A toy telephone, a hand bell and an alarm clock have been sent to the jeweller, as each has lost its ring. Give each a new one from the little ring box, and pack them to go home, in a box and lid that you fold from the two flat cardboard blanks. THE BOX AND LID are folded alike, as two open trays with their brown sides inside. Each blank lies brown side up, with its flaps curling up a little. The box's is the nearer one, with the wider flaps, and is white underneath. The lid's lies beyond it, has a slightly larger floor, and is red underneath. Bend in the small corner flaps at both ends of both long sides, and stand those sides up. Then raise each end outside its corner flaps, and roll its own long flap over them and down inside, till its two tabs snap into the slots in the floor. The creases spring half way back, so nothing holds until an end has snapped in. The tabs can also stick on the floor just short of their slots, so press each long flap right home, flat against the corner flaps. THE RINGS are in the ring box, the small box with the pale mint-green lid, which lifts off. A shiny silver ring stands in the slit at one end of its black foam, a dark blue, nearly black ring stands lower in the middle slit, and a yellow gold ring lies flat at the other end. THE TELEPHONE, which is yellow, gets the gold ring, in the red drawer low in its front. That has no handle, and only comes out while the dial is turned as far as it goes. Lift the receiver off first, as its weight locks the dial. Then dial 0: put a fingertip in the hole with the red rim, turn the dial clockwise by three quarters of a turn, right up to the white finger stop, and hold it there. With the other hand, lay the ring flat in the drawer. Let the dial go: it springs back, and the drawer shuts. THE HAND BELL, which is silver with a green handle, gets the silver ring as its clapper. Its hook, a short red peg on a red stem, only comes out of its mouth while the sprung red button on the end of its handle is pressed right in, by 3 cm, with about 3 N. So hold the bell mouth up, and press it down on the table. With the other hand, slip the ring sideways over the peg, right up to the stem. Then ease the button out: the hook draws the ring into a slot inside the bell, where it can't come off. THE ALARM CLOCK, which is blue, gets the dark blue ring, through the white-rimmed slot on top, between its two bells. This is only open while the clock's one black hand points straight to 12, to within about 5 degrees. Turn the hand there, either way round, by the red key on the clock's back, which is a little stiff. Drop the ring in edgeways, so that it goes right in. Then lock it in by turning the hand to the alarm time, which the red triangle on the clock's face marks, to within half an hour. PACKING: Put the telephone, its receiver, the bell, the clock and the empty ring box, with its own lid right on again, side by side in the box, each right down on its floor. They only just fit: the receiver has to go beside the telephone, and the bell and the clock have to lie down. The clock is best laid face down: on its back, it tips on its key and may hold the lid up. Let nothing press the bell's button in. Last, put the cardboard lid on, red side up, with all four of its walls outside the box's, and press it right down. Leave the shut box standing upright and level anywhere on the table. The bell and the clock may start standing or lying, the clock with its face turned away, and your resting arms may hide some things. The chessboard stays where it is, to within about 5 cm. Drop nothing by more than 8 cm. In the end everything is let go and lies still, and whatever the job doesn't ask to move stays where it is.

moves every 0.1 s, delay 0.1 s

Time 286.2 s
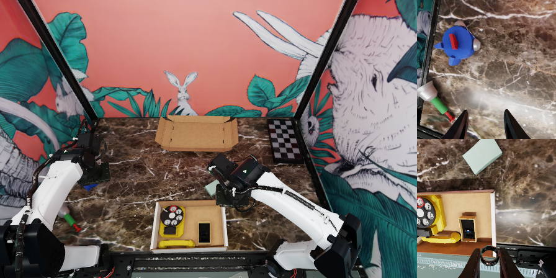C550 R517678328490598516599511498021 L394685352477594524594515531044

R513502524506493503500 L478505479494486507500
R514501527507493503500 L477507478493485507500
R519500532509494503500 L473509475492483508500
R514501526507494502500 L478506479493486507500
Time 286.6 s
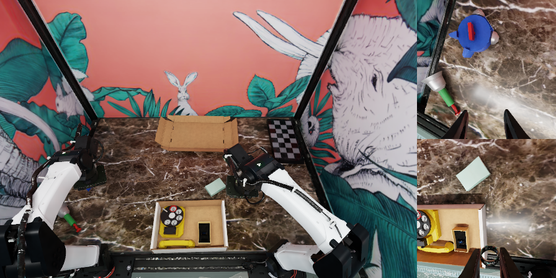C550 R525677336488597522599512499021 L388687348470594518589520541044

R512500526508492501500 L479506479493486508500
R514500529509491500500 L478506478493485508500
R520499535511492500500 L474508475492483509500
R514500529509493500500 L478506478492486508500
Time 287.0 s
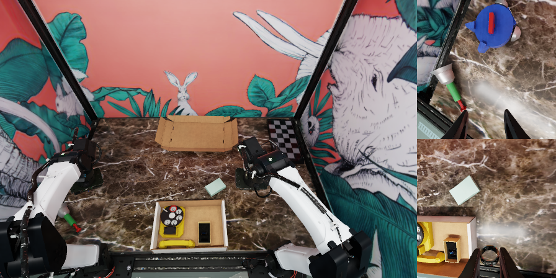C550 R532676344489595529599511501021 L383689344465593510582526550044

R512499530510491499500 L478505478492486508500
R514499533510490498500 L477505477492485509500
R519498539511490498500 L474507473491483510500
R514500534509492498500 L479505476492486509500
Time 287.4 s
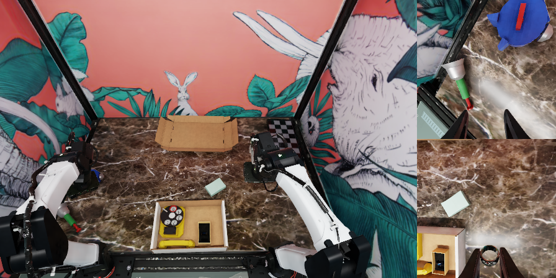C550 R539675350490593536599509505021 L378692341460592502575531558044

R512498536510490497500 L479504477492487509500
R513495538512489497500 L478503477493487509500
R515493540512489497500 L477504476492486509500
R515493539512491497500 L479504478493487509500
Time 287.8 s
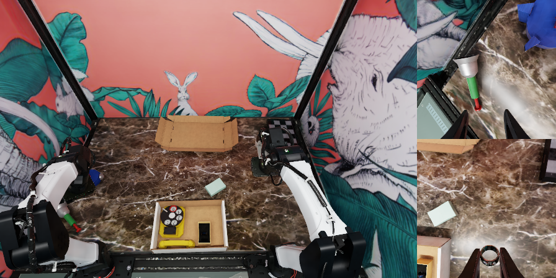C550 R547675358493591541599504509021 L373695337456589492566538564044

R504494531510491498500 L485501484495491508500
R497496522508492500500 L488504487496494507500
R494497517506494501500 L490507489496495506500
R494497515505496502500 L491510490496495506500
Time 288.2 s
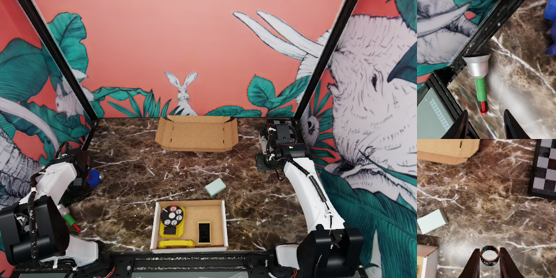C550 R552674364495588547599498515021 L369698333453587485559543568044

R494498513504497502500 L492509491497496505500
R494498513504497502500 L492506492497496505500
R494498513504497502500 L492504493498496505500
R494498513504497502500 L492504493497496505500
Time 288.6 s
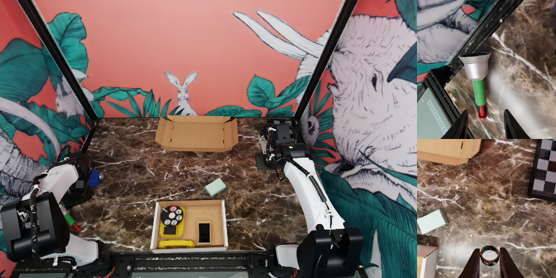C550 R552674364494588547599498515021 L368702332453587483557545569044

R495498513504497502500 L493505491497496505500
R495498513504497503500 L493504491497496505500
R495499511503498502500 L494501491497497505500
R496499510503498502500 L494498492497497505500
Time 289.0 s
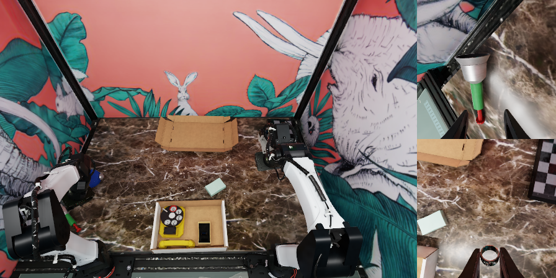C550 R551673365494588548599498517021 L368704332452586482556545569044

R496499509503499502500 L494496492497497504500
R496499509502499502500 L494496492497497504500
R496499509502499502500 L495496491497497504500
R496500508502499502500 L495496492497498504500
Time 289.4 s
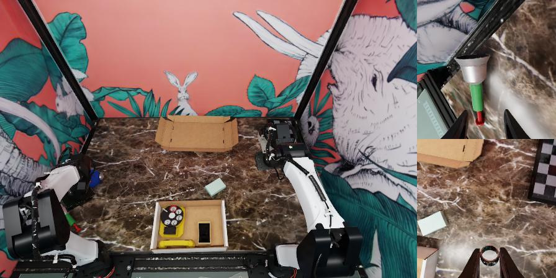C550 R551673366493587548599498517021 L367704332452586482556545570044

R496500508502499502500 L495496492497498504500
R496500507502499502500 L495496491497498504500
R496500507502499502500 L495496491496498504500
R496500507502499502500 L495496491496498504500
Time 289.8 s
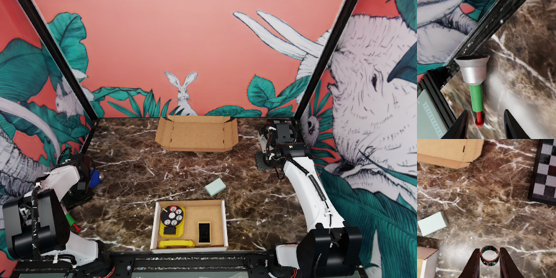C550 R551673366493587548599498517021 L367704332452586483556545570044

R496500507 L495496491496498504500
R496500507 L495496491496498504500
R497501506 L496496491496498504500
R498501505 L496496491496498504500
R499501503 L496496491496498503500
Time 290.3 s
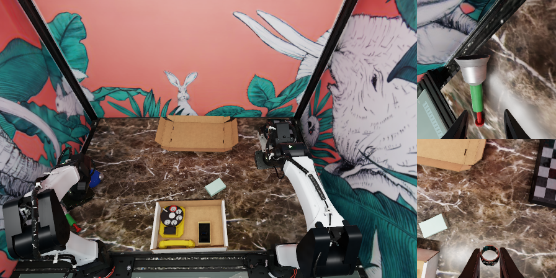C550 R551673367492586550599499517021 L367704332452586483555545570044

R499501501 L496496491496498503500
L496496491496498503500
L496496491496498503500
L495495490496498503500
L495495489496498503500
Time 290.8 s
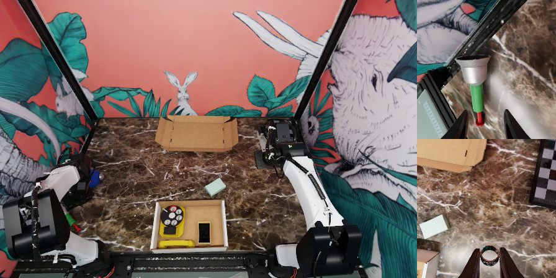C550 R550673368492586550598499517021 L367704332451586482555546570044

L497496492497498502500
L499497495498499502500
L500498496
L500498496
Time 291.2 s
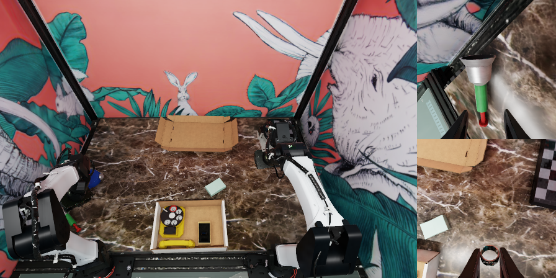C550 R550673368491586550598500517021 L366704331451585481554547570044

L500498496
L500498496
L499498496
L500498496
L500499497
L500499497
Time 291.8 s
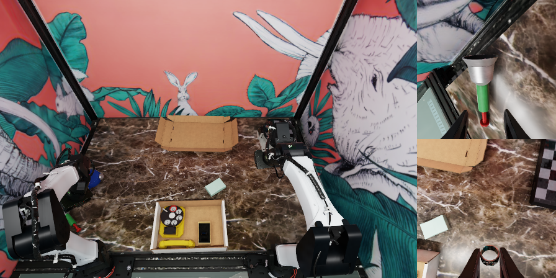C550 R550673368491586550598500517021 L366704331450584480553548570044

L500499498
L500499498
L500499498
L500499498
L500499498
L500499498
L500499498
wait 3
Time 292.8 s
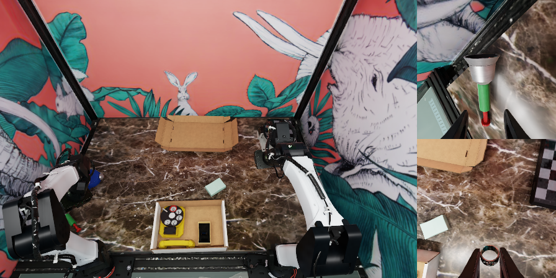C550 R550673368491586550598500517021 L366704330450584479553549570044

hold
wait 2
L496508494500498501500
L493515489501496501500
L494515491501496501500
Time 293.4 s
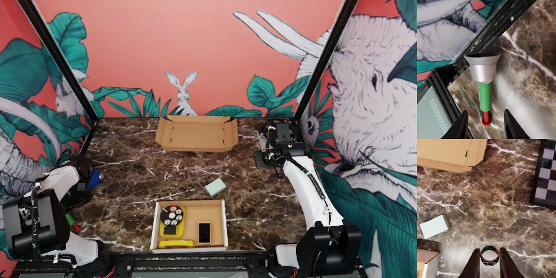C550 R550673368491586550598500517021 L366705329450584478552550569044

L490514496503497501500
L489512503504499502500
L488515502503500501500
L491512503
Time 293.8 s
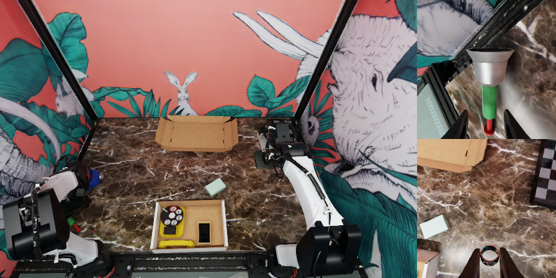C550 R550673368491586550598500517021 L364709325451583476549550572044

L492510504
L492509505
L492510503
L493511503
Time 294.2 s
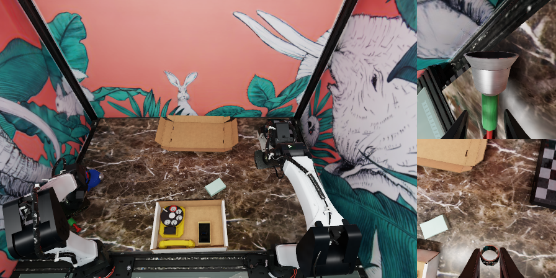C550 R550673368491586550598500517021 L362711324450583476548549572044

L493511503
L493510503
L494508503
L496505504
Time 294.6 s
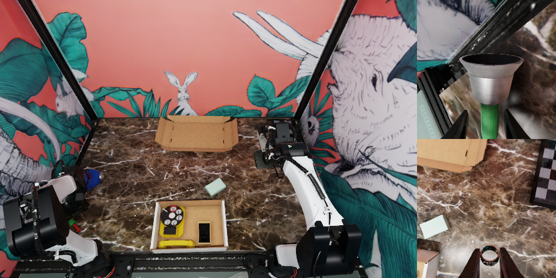C550 R550673368491586550598500517021 L360714324450583476548550572044

L497504504
L498503504
L498503503
L498503503
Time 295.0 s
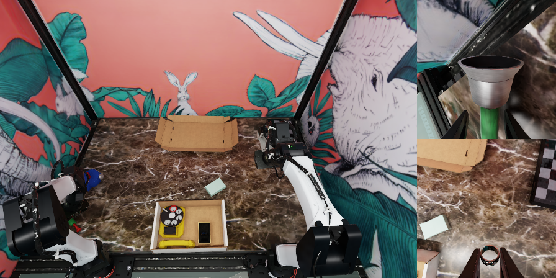C550 R550673368491586550598500517021 L360714324450583477549549572044

L498503503
L498503503
L498503503
L498503503
L498503502
L499502502
hold
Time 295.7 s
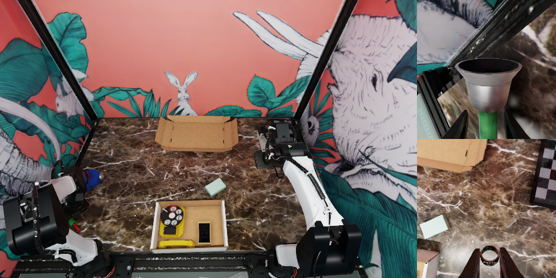C550 R550673368491586550598500517021 L359715325450583477549549572044

hold
hold
L501501500500500500460
L501501500500500500460
